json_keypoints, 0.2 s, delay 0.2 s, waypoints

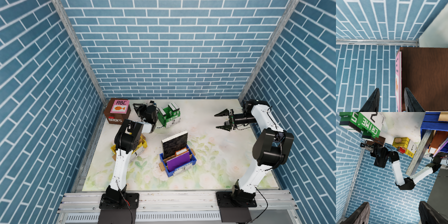R 341 -224 255, 12 93 -35, -94 0 -34, 64. L 549 279 152, 63 77 0, 3 -3 -100, 35. Camera -130 60 895, 65 -1 -76, -1 -100 1
{"right": {"points": [326.5, -335.4, 296.7, 380.6, -223.8, 268.9, 301.7, -224.2, 240.5]}, "left": {"points": [473.3, 186.1, 152.2, 550.0, 278.4, 124.6, 548.4, 279.7, 179.6]}}

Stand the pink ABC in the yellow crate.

{"right": {"points": [325.7, -335.1, 296.5, 380.2, -223.5, 269.3, 301.3, -223.9, 240.0]}, "left": {"points": [470.9, 196.0, 134.7, 536.8, 296.1, 107.2, 536.6, 296.5, 161.5]}}
